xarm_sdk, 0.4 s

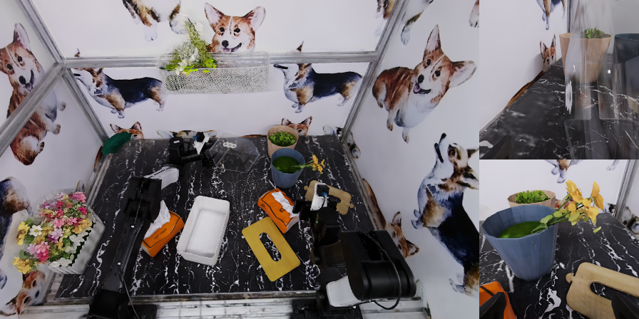R 346 -311 115, 98 -5 -21, -6 -100 -4, 93. L 621 31 73, 33 -94 -5, -95 -33 -1, 81. Camera -128 -48 882, 65 -1 -76, -3 -100 -1
right.set_servo_cartesian([346.4, -311.0, 115.1, -169.5, -78.0, -13.9])
right.set_gripper_position(850)
left.set_servo_cartesian([620.8, 30.8, 73.0, -169.8, -87.1, -81.2])
left.set_gripper_position(746)

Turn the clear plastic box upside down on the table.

right.set_servo_cartesian([346.5, -311.0, 115.2, -169.4, -78.0, -14.0])
left.set_servo_cartesian([619.8, 27.4, 96.3, -118.4, -88.0, -133.9])
left.set_gripper_position(776)
